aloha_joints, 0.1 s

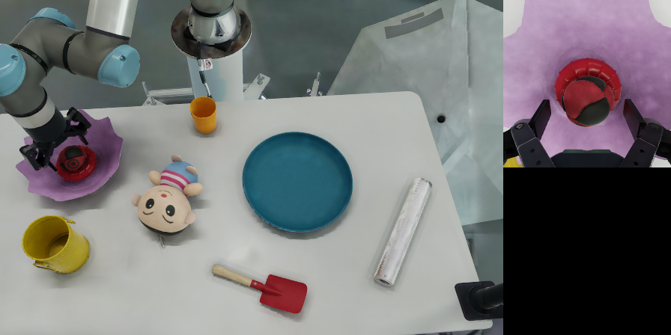R joints 94 -110 -111 -49 90 109, 546 -96 56, 1 0 -100, -96 26 -1, 88. Camera 792 470 887, -42 -18 -89, -41 91 1
[1.637, -1.916, -1.938, -0.848, 1.569, 1.903, 1.00]

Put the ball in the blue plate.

[1.636, -1.922, -1.942, -0.841, 1.568, 1.903, 0.53]
